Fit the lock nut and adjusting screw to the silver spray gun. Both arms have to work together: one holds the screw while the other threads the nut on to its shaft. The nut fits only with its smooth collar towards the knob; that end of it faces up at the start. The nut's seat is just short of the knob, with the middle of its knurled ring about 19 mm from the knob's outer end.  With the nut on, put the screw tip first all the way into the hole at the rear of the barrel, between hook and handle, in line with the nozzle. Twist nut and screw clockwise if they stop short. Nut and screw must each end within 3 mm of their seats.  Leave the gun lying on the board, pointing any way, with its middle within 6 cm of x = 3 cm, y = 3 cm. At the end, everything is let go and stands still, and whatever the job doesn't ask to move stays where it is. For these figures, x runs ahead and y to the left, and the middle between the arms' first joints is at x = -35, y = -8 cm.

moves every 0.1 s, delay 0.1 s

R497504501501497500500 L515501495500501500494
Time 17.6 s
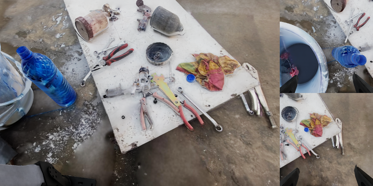C563 R576563296505587550600500490092 L401565316506588548599501487092

R495508501503495501500 L529502490500503500494
R490514502505491502489 L552500482501505500485
R486515500508487502489 L567494477504505501488
R483516500510485503488 L574495474504504500483
R482516500510484503493 L573500475502501499488
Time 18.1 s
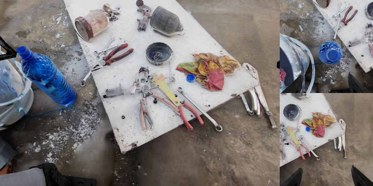C563 R574571297499584554600501499078 L424568309512588546596500474069

R481517500509483504490 L570509481498499499484
R481518501509483504493 L568516485496496500490
R481517501510482504490 L564524492494493501488
R480517501510482504493 L561529497493491502492
R480516501511482503490 L557534505492490504491
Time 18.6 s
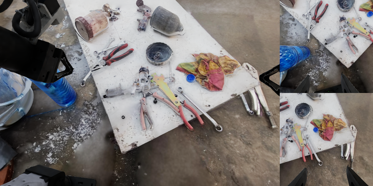C563 R568581298485578560598505519062 L458575302517591538592499461047

R480516501511482503493 L557541510490490505494
R480516501510482504490 L557545514489490505492
R480516501510482504493 L557546514489492505495
R480516501511482504490 L556547515489494505494
R480515501511483504492 L558545516491497504500
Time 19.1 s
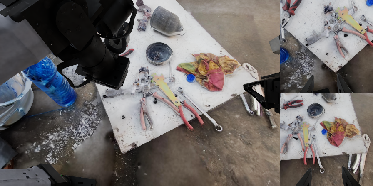C563 R562591299470571563592505538045 L483597305506598518593501462035

R480514500511483504489 L556546517492501503495
R480514500511483504493 L553550514491505502500
R482512500510484504493 L540549510491508501500
R484510500510485504495 L530546507492510500500
R488507500508488503495 L521532505494510499500
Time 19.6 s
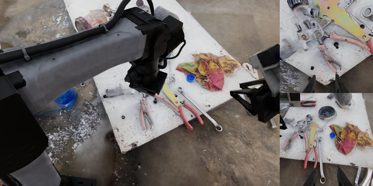C563 R556598300456563564584503555031 L500621309498600502590503457031

R490505499506491503500 L518523505496510499500
R493501500505494502500 L515512505498508498500
R495500500504495502500 L515504506500506497500
R496499500503496502500 L513498505502504496500
R497499500502497502500 L512496505502502496500
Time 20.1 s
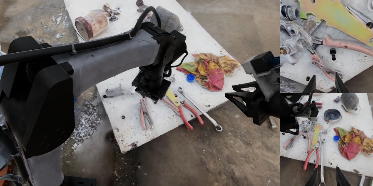C563 R554600300451560563579501561028 L502629309496600497586502450031

R497498500502498502500 L510496504502502497500
R498498500502499502500 L509496504502501497500
R498498500502499502500 L509496504502501497500
R498498500502499502500 L509496504502501497500
R498497500502499502500 L509496504502501497500
R498498500502499502500 L509496504502501497500
R498498500 L508496503501501497500
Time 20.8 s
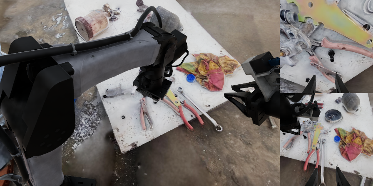C563 R554600300450560563579501561028 L503628309497600498586501449031

R499498500 L506497503
R499497500 L503499502
R499497500 L502500501
R499498500 L502500502
R499498500
R499498500
R499498499
R499498499
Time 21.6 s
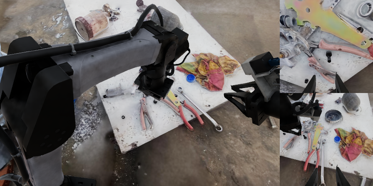C563 R554601300450559563579501562028 L504628310499600498586500448031

R499497500
R499497500
R499497500
R499497500
R499497500
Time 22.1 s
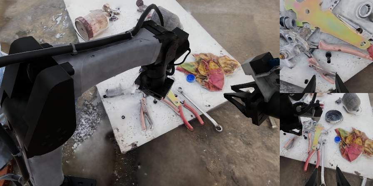C563 R554600300450559563579502562028 L504628310499600498586500448031

R500498500
R500498500
hold
hold
L501501500
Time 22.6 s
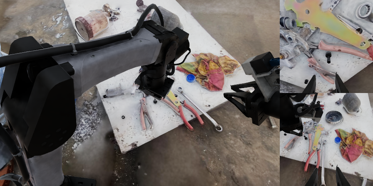C563 R553600300449559563579502562028 L504628310499600498586500448031

L503503501
L505506501
L506509501
L504510499
L503509498
L501507497
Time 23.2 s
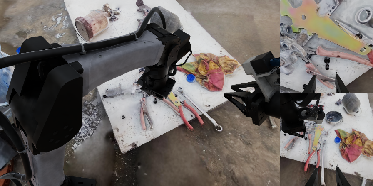C563 R554600300449558563579501562028 L507630311500600499585499448031

L499507496
L498507495
L497506495
L496506494
L496506494
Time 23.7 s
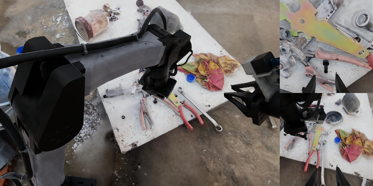C563 R554600300449558563579501562028 L507631312501600500585499448031

L496505494
L496506494498500502500
L496506494498500502500
L496506494498500502500
L496506494498499502500
L496505494498499502500
L496505494
L496505494
L496505494
L496505494
L496505494
L496505494
L496505494
L497504496
L498502497
L498501499
L498501499
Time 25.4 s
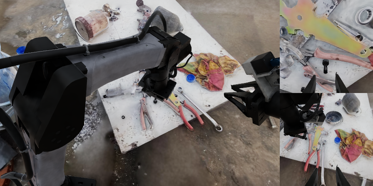C563 R554600300449558563579501562028 L507632311499600498585500448031

hold
L498501499
hold
L499502499
L499504499
L499508499
L499511500
L499511499
L499510499
L499507500
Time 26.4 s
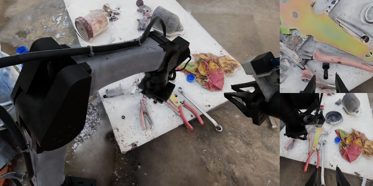C563 R554600300449558563579501562028 L506636310499600498585500448031

L500505500
L500503500
L500502500
hold
hold
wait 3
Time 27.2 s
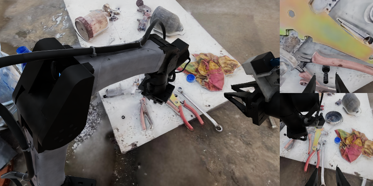C563 R554600300449558563579501562028 L506637310499600498586500448031

hold
L500501500500500500495
L500501500500500500495
L500500500500500500490
L500500500500500500490
L500500500500500500490
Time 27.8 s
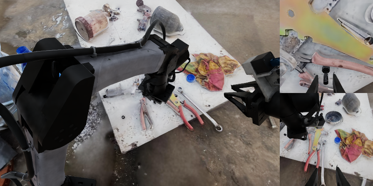C563 R554600300449558563579501562028 L506637310499600498586500448018

L500500500500500500491
L500500500500500500493
L500500500500500500495
L500500500500500500495
L500500500500500500495
